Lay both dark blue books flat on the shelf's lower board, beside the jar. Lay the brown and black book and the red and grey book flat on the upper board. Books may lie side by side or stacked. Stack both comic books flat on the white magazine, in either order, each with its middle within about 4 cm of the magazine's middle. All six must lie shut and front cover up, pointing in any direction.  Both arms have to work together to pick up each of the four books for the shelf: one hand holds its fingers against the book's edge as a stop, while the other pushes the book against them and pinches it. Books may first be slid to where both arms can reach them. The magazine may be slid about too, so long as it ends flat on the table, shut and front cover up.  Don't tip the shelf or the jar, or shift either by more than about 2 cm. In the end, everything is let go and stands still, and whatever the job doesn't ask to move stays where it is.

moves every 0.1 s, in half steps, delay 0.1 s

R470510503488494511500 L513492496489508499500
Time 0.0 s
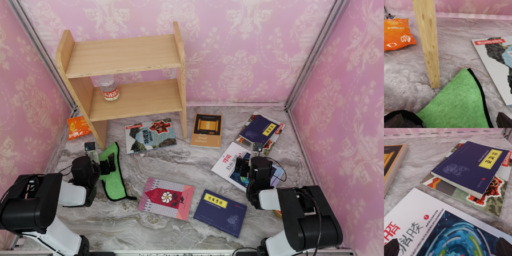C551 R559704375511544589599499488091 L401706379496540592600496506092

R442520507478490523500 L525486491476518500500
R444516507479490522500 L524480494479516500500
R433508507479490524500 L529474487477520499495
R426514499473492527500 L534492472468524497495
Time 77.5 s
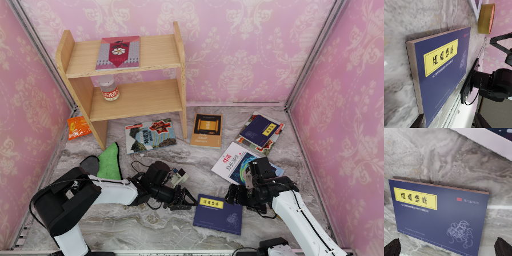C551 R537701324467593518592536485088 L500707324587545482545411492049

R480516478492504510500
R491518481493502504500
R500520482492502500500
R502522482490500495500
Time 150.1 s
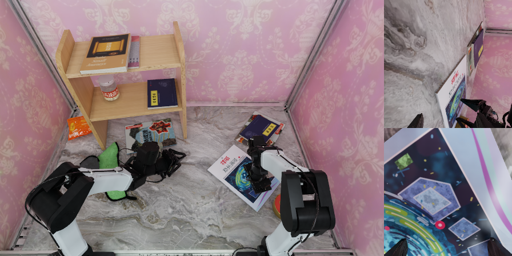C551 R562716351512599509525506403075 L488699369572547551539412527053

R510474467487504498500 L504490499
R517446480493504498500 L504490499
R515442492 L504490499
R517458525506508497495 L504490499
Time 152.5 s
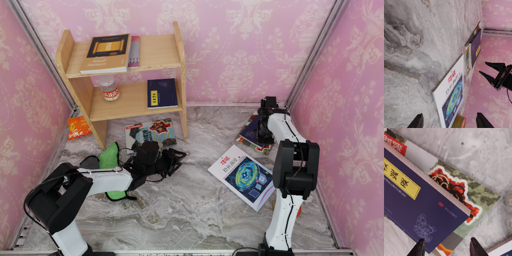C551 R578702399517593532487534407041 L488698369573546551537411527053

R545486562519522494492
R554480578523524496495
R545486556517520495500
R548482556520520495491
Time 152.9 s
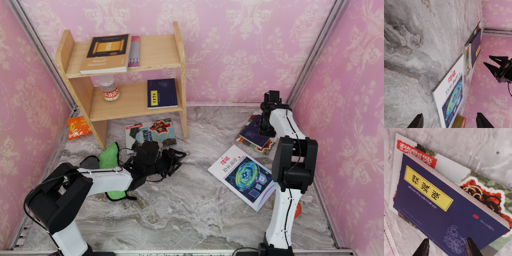C551 R583700409520590538480542412033 L488698369573546551537411527053

R549480561520522495492
R557474575526526496500
R549480558522522494500
R553482552521522497491
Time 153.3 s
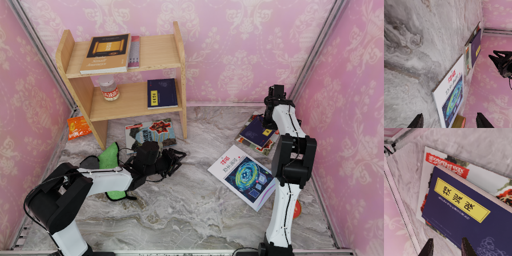C551 R589697419524586545472550418025 L488698369573546551537411527053

R557478554524524497491
R566472570529526496495
R554480551523522496500
R558482550523522496492
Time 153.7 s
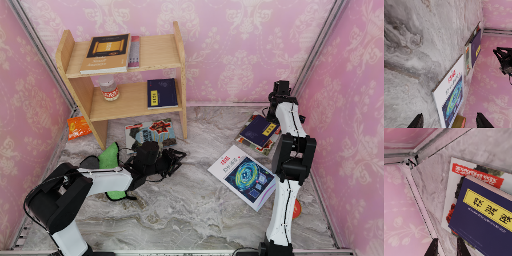C551 R597693428529580553464560429016 L488698369573546551537411527053

R563484551524524497492
R571480560530526497500
R572510553523526498494
R564536542516522499494
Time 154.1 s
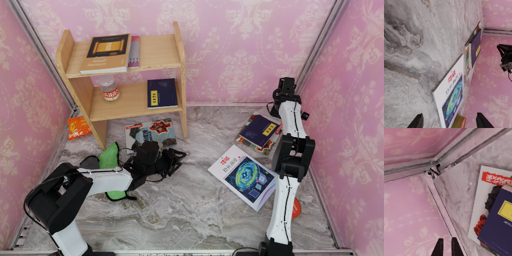C551 R604692435533575557458566438003 L488698369573546551537411527053

R549544531510518499500
R528550510499512499500
R511538498496508498500
R505526493494504497500
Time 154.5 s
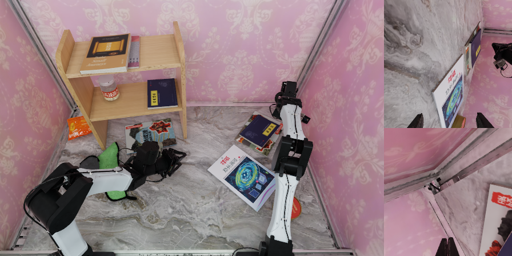C551 R610701438535575556453566441000 L488698369573546551537411527053

R502524490493504498500
R501530489490504498500
R499530487490504498500
R501532489490502498500
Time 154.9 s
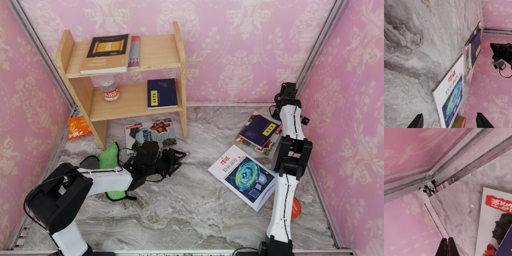C551 R610702437535576554452564440000 L488698369573546551537411527053

R499534490490502498500
R498536489490502498500
R498540489490502498500
R499534490492502497500
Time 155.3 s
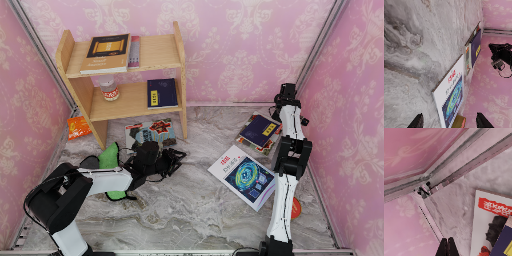C551 R609704436534578552452563439000 L488698369573546551537411527053

R499528493492502497500
R502522496494502497500
R502520496496502496500
R503514497
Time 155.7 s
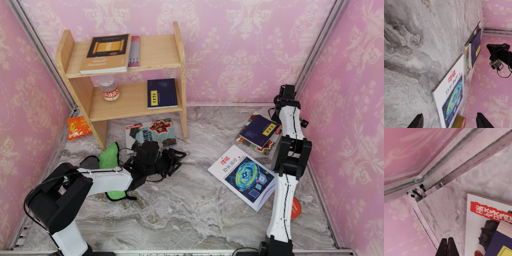C551 R609706435534579551452561437000 L488698369573546551537411527053

R501512499
R503506500
R504502502
hold
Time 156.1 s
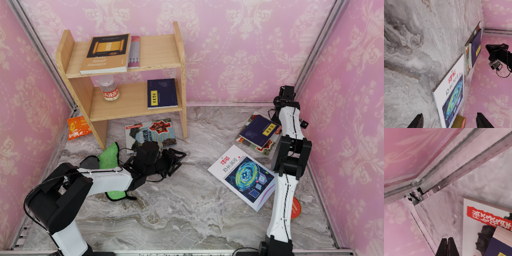C551 R610708435536579549452561437000 L488698369573546551537411527053

hold
hold
R497496503
R497498503
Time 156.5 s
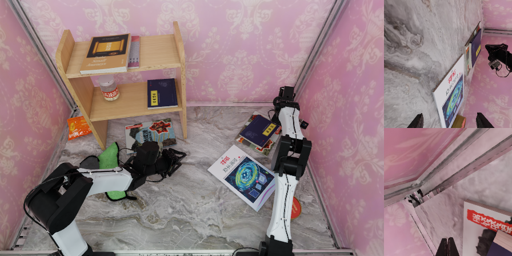C551 R610708435537579549452561437000 L488698369573546551537411527053

R497498500
hold
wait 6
R501494501
R501494501
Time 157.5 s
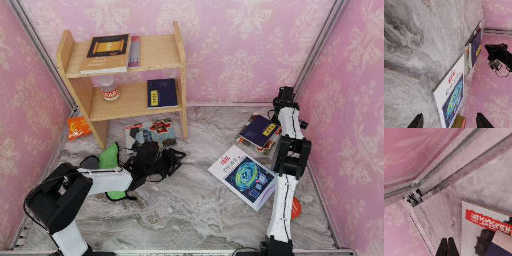C551 R610709435536579549452561437000 L488698369573546551537411527053

R500494503
R486468491494488497514
R473444479489474491507
R459434464482462486509
R453422454480454483500
R452422449480452483511
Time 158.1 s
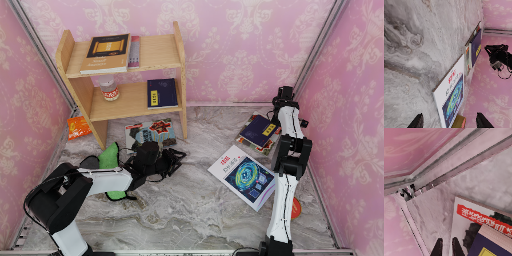C551 R607706431534582546462557427010 L488698369573546551537411527053

R456438448477450483507
R458460441475450485511
R459474437472450484508
R458478433472450484512
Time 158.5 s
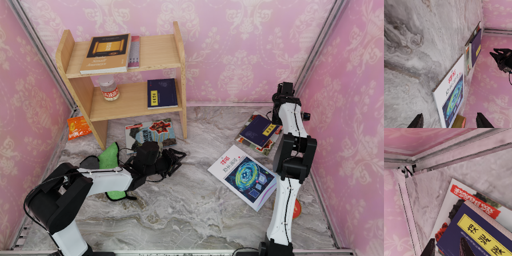C551 R600699422530585544488549413025 L488698369573546551537411527053

R458472436475450485508
R458474433477450486511
R458476433478450488507
R462478437482450486511
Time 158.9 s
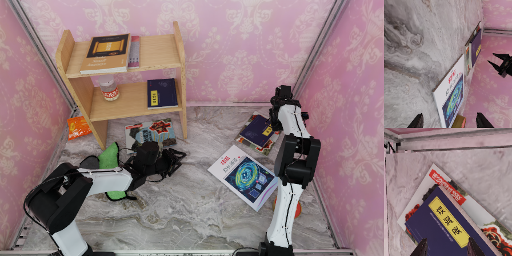C551 R594697412527588538513536408040 L488698369573546551537411527053

R463478444487448485508
R463482444488448487512
R463482447491448487508
R463488444491448487512
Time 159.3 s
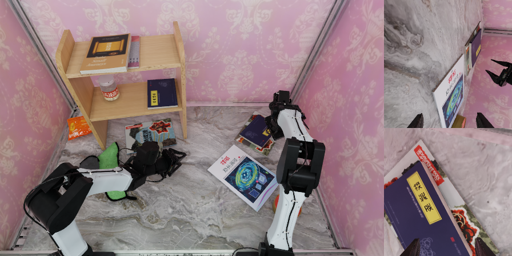C551 R590698403524590535534526410053 L488698369573546551537411527053

R465494440489446488508
R464504436488448489512
R467510433488450489508
R473506455493462493500
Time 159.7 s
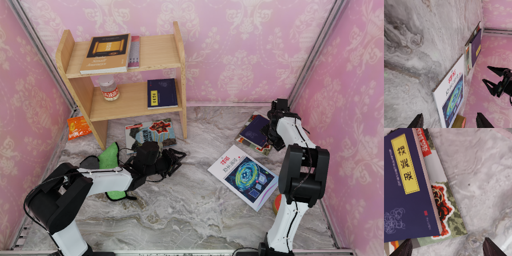C551 R585700391521592532557515419068 L488698369573546551537411527053

R478512458492472497505
R481516464492480500505
R481524455490484501500
R481522458491486502500
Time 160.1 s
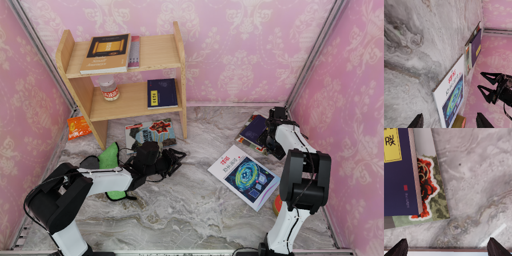C551 R582705382520594527569506428074 L488698369573546551537411527053

R483514467494490503500
R488500484500494503500
R492500491500498503500
R496502493498500504500
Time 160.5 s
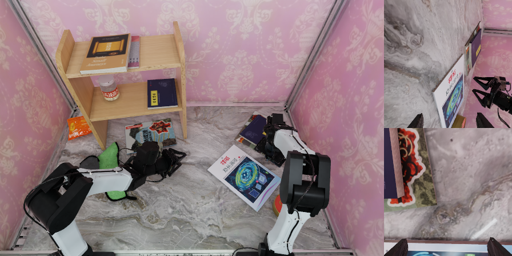C551 R581708377519595523572503430074 L488698369573546551537411527053

R499506490497502503500
R499512487496504504500
R499516484493504504500
R501520483493506504500
R502524482490506504500
R502524482490506504500
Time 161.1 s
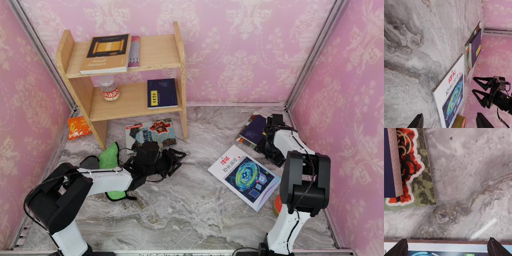C551 R580709377519596523572502430074 L488698369573546551537411527053

R502522485491506502500
R499518484493504504500
R501518486493504504500
R501516486493506504500
R499516487493504504500
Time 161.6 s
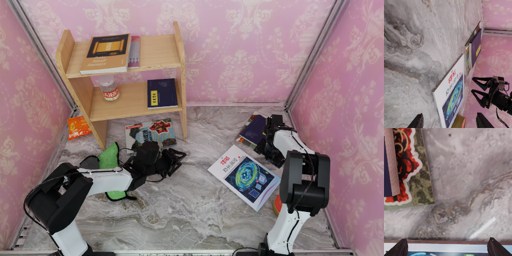C551 R580710376519596522572502430074 L488698369573546551537411527053

R499514487494504503500
R499512490494504503500
R499506493
R500502497
